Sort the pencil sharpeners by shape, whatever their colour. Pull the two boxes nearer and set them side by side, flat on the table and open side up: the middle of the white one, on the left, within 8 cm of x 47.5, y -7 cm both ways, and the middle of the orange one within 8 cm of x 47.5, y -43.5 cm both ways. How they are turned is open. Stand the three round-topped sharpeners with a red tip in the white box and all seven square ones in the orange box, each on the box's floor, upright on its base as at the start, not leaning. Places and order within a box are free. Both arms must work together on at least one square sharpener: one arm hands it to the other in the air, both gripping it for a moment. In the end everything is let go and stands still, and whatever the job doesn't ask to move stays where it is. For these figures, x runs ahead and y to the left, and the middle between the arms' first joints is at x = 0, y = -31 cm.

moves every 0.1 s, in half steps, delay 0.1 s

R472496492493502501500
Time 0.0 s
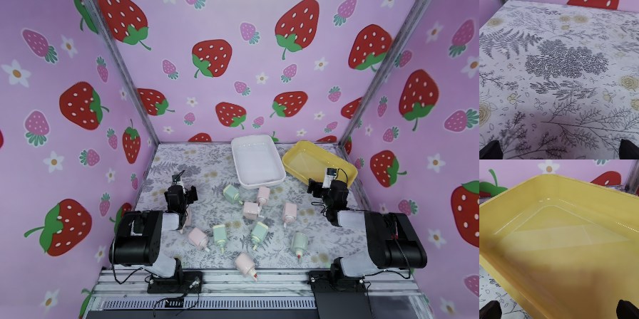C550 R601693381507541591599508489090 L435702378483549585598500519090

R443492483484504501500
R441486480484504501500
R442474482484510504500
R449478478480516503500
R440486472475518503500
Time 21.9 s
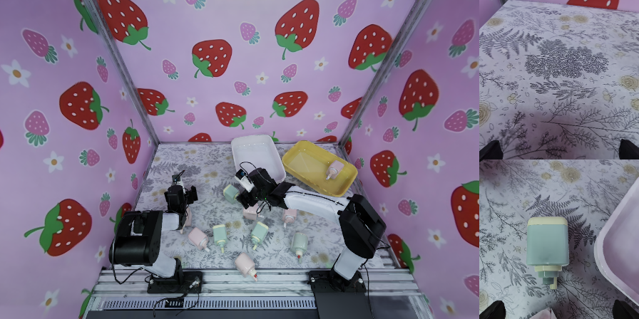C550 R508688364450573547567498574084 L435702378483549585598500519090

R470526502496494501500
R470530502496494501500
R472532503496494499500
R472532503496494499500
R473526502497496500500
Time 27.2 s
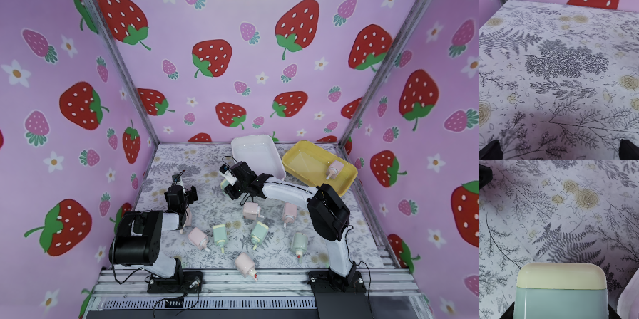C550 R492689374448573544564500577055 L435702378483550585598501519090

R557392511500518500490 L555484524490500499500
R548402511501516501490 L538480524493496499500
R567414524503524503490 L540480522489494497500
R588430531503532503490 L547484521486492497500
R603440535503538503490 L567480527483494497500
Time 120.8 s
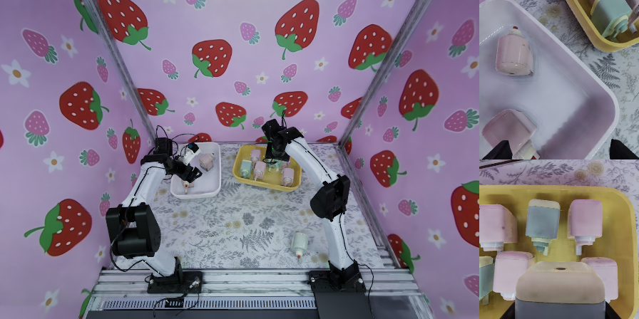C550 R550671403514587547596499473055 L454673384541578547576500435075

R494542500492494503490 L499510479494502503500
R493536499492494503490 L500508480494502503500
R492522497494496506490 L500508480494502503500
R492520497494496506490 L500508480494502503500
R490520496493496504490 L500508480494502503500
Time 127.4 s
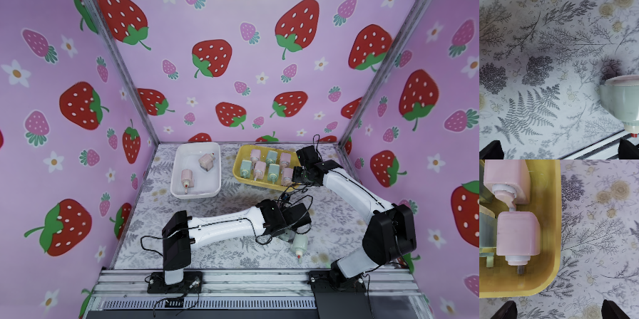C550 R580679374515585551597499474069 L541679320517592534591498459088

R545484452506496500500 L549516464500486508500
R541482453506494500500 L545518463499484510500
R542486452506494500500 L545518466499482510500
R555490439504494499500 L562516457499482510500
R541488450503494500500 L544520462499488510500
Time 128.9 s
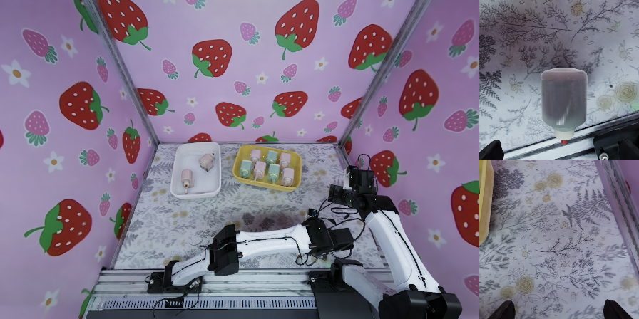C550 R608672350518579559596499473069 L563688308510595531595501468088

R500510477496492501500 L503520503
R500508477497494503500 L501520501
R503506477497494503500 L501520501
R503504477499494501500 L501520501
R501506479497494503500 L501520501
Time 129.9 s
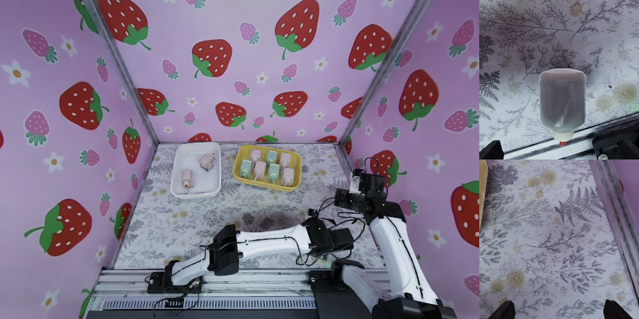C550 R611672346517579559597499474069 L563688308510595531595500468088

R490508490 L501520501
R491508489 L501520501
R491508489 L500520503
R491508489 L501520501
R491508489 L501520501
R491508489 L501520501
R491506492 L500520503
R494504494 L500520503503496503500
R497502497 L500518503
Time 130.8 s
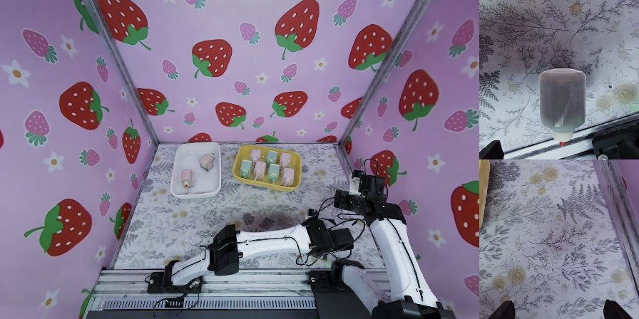C550 R611672345516579559597499475069 L563688308510595531595500468088

L500518503
L499514501
L499514501
L499514501
L499514501
L497514503503498506500
L497514503503498506500
L499514501503498506500
L499514501
L499514501
L500514503
L506542511
L513570518
L513576518503500506500
L513590524
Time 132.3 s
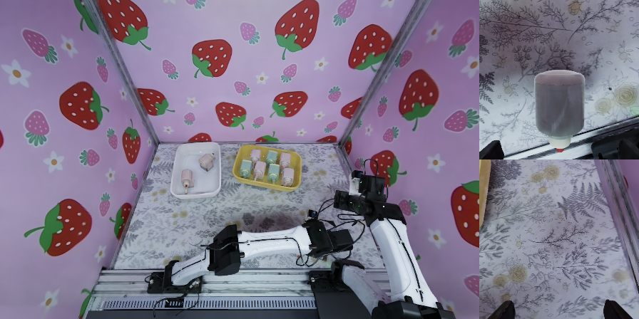C550 R610673345515580559597500475069 L564693308510595531595500468088

L514594531
L511578528
L513570524
L511564520
L509550514501502501460
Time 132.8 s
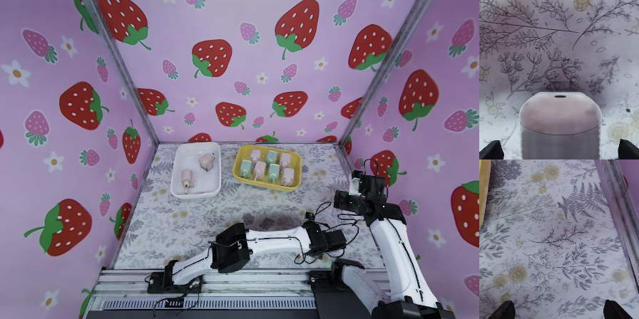C550 R610673345515580559597500475069 L566704312510594531595500469088

L504540510503502503460
L500530506501502504473
L500528506501502504489
L499528504501502504490
L499528504501500504490
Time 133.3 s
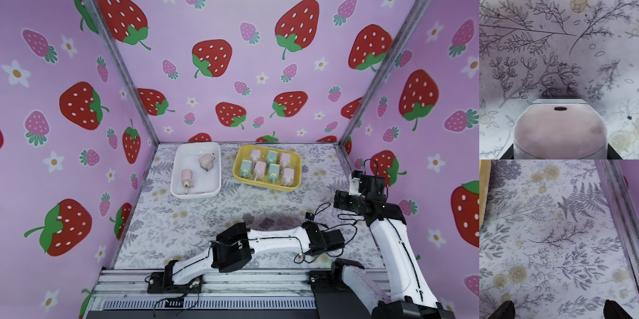C550 R610673345515580559597500475069 L566706313510594531595500468055

L499528504
L499528504
L499492504
L497458506
L485412516
L473374527501498501490
L437376550503494503490
L406386567503492506490
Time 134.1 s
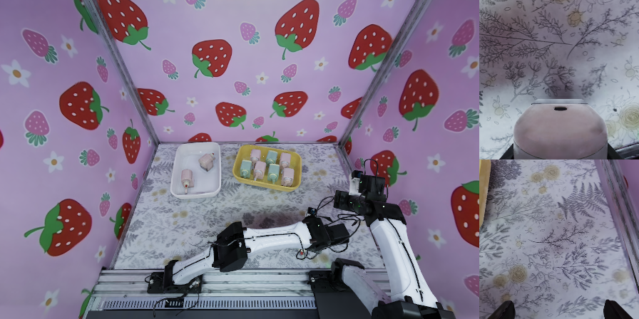C550 R610673345515580559597500475069 L566693316511594531595499469055

L393414571503490506490
L401432565503492503490
L418452557503494500490
L448468538
L455474540504500496490
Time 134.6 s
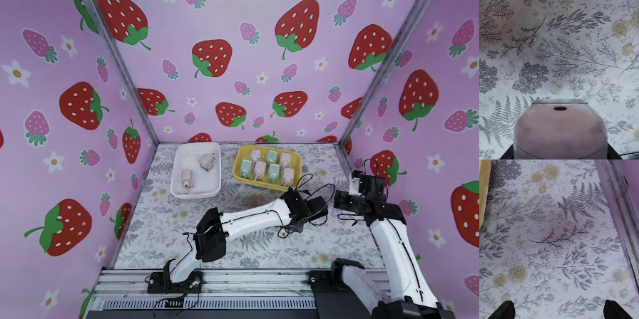C550 R610673345515580559597500475069 L545684329503595531597505477055

L452472545504500493490
L441470554504496493490
L452464548506496491490
L455464548507498490490
L452470548506498491490
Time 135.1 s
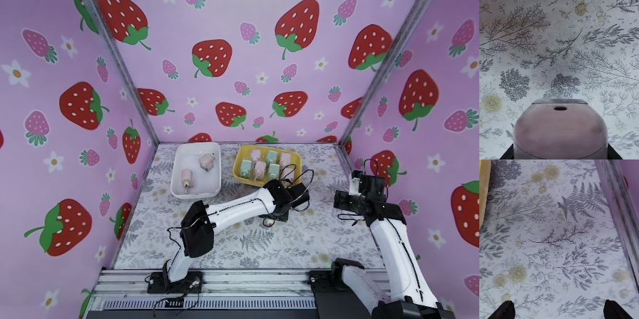C550 R610673345515580559597500475069 L535683337501595530598505481055

L442474553506498494490
L455474545506498494490
L452472548507498493490
L451474547507498493490
L441474554507498493490
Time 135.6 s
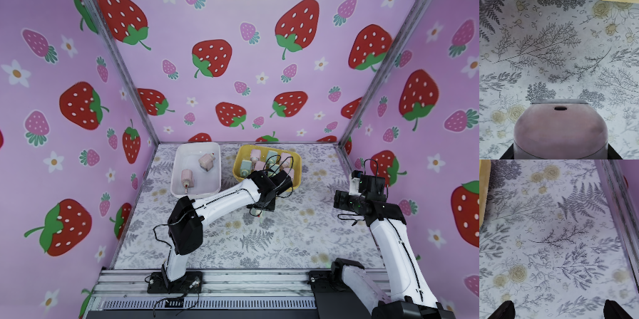C550 R610673345515580559597500475069 L523682346501595530599504485055

L454472547507498493490
L454472550507498493490
L452474548506500494490
L442476553506500494490
L452476545507500496490
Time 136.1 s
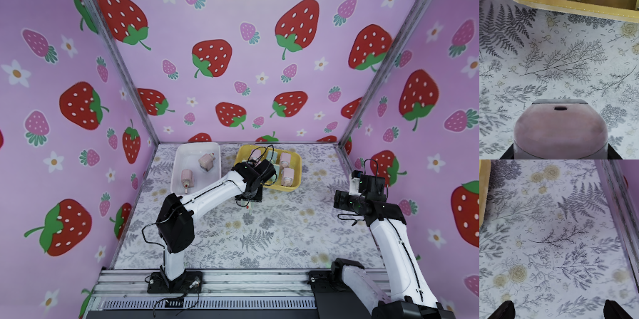C550 R610673345515580559597500476069 L511681356500596529599503490055

L451474547507498496490
L451474547508500494490
L444476554508498494490
L452476545507500496490
L452474548507498496490
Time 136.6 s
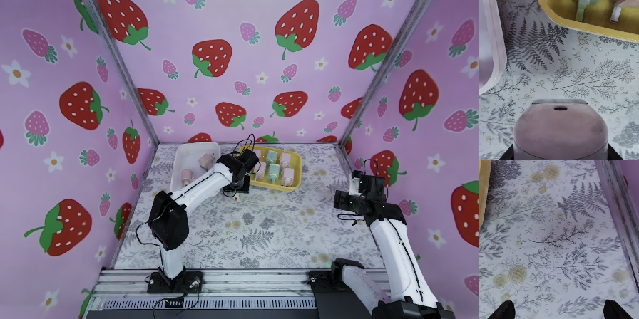C550 R610673345515580559597500476069 L498680365498596529600503496055

L452474548508500494490
L444472557508500494490
L455470551510500496490
L455468554510500496490
L456466558511500494490
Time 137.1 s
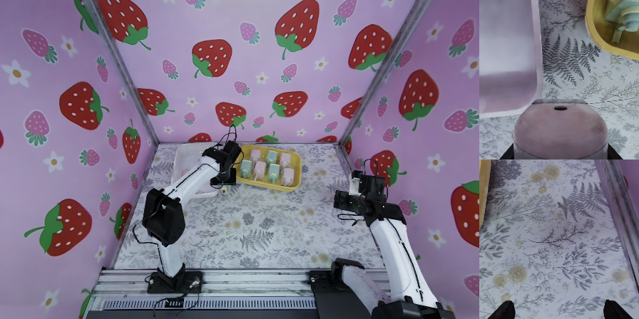C550 R610673345515580559597500476069 L485680373497596528600503500055

L451468567511498494490
L458476557508498497490
L455484560507498499490
L455488560
L449488562504500499490
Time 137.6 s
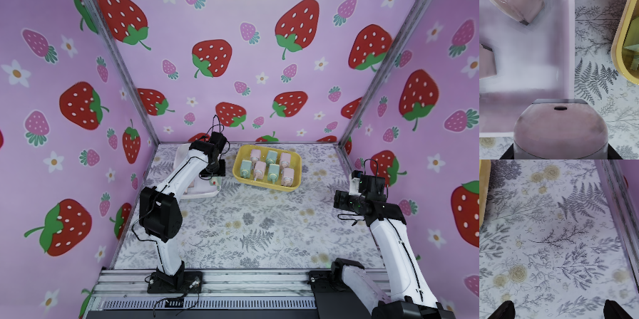C550 R610673345515580559597500476069 L475677382498595530600501503055

L455488554
L462490547504500499490
L472494540
L475496540504502499490
L479496538
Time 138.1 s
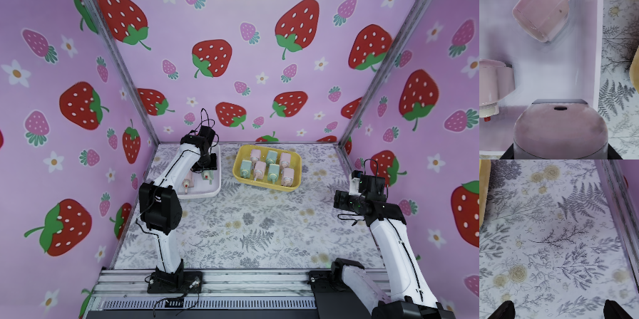C550 R610673345515580559597500476069 L466677390497595530600501506055

L480494534506500500490
L490490530
L496494524506502497490
L497500523
L497506523
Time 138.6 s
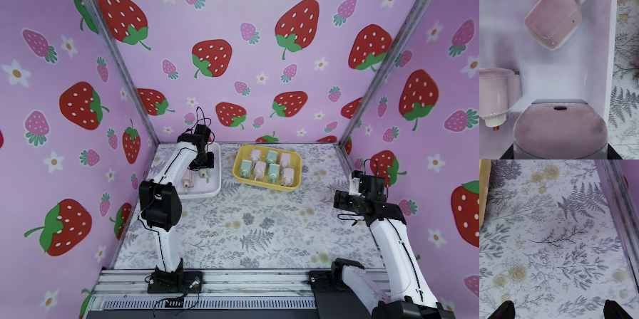C550 R610673345515580559597500476069 L463678392497595530600501507055

L497512523
L500516523
L500516520
L501510518
L501506518
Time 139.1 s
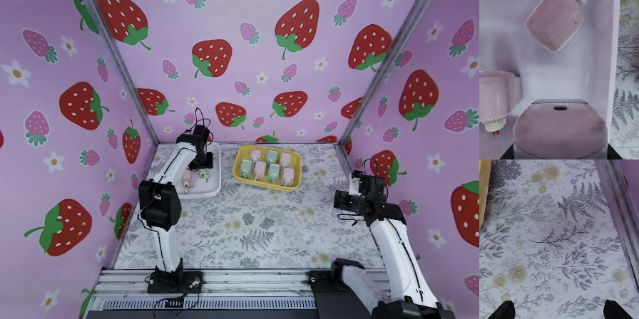C550 R610673345515580559597500476069 L462679393497595530600501507055

L503506517
L501506516
L501506516
L501506516
L501504516
L501504516
L501504516
L501504516
L501504516
L500504514
L500500511
L501498507
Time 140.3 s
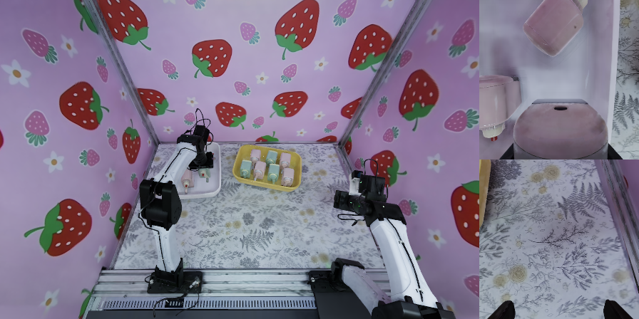C550 R610673345515580559597500476069 L462680394498595531600500506055

L501496504
L501496504
L503496503
L501498504
L501498504
L503496503
L501496504
L503496503
L503496503
L503496503
L501526499
L503554494
L503580492
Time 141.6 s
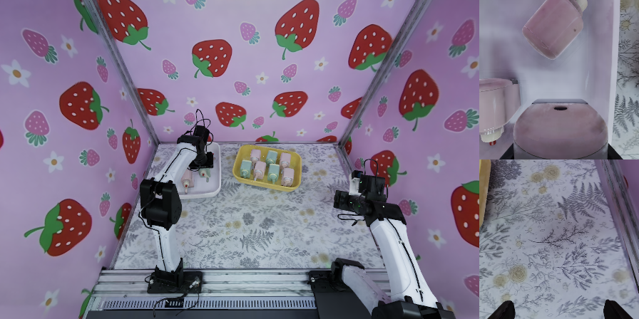C550 R610673345515580559597500476069 L462685394498595530600500506055

L503576497
L504542513513498499490
L507534521516498499490
L507538521516498499490
L504540516511498500490
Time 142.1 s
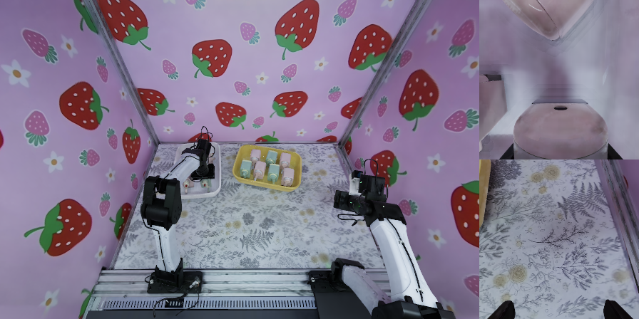C550 R610673345515580559597500476069 L462700392498596529600501506055

L501536510507498501490
L501524513506498500490
L503516511
L501514507504500501522
L500512500501500501522
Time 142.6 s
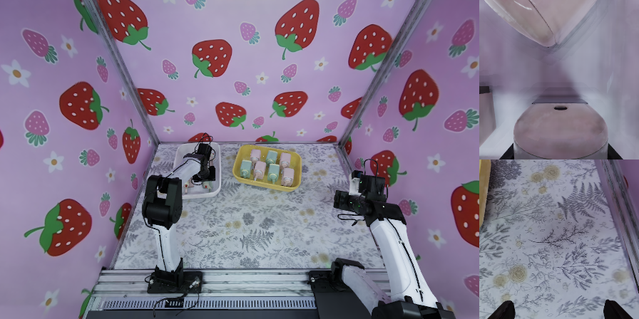C550 R610673345515580559597500476069 L462705394498594533600500506060

L500512494499500501515
L499512490
L499514487
L499514487494498503500
L499486482494498503500
L499458479
L494424460500500503500
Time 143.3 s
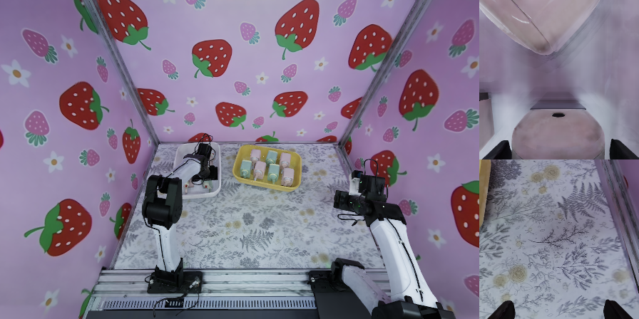C550 R610673345515580559597500476069 L462705394498594533600500506075

L491388449508498503500
L487372425521498504500
L481384402527498504500
L480418387525498506500
L483434395528498506500
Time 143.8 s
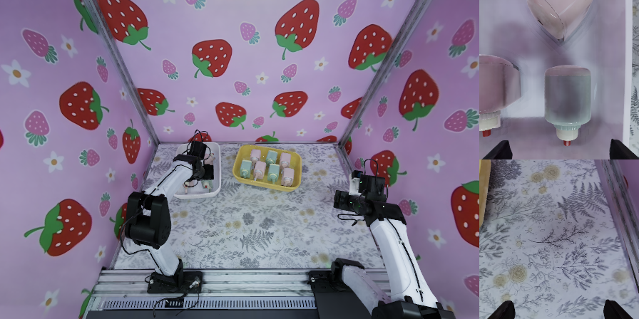C550 R610673345515580559597500476069 L459684380498589545600499506075

L484444417528496506500
L486448432527496504500
L489458452521496504500
L490470462517496503500
L494486477510496504500
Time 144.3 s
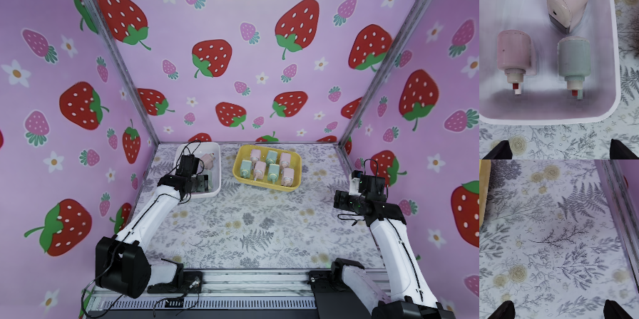C550 R610673345515580559597500476069 L457675367497582557600500505075

L496494487506496503500
L499498496
L499500496
L499500496
L500500494
L500500494
L500500494
L500500494
L500500494
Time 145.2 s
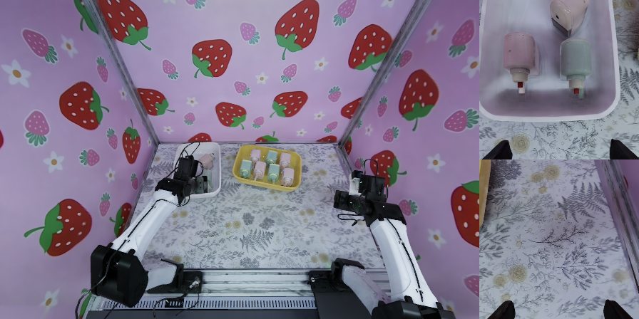C550 R610673345515580559597500476069 L457674366496580559600500505075

L500500494
L499498496
L497496497
hold
hold
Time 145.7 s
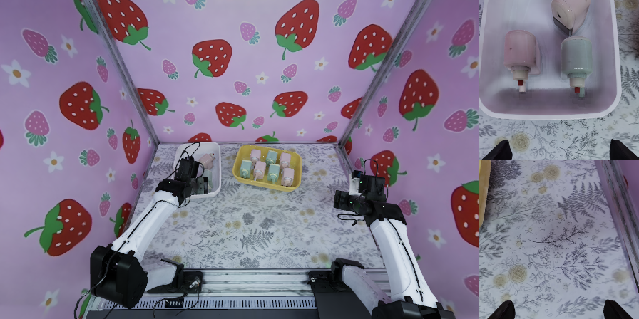C550 R610673345515580559597500476069 L457674365495580560600501507075

hold
hold
hold
hold
hold
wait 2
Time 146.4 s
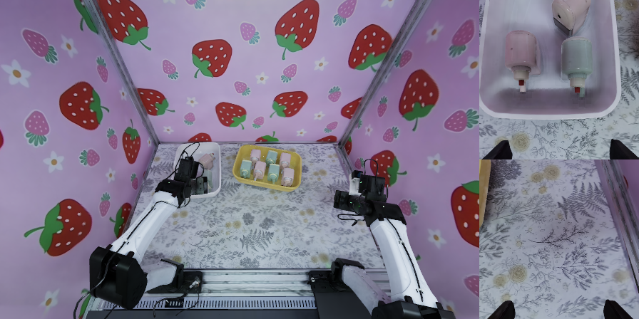C550 R610673345515580559597500476069 L456674365495580560600501507075

hold
hold
hold
hold
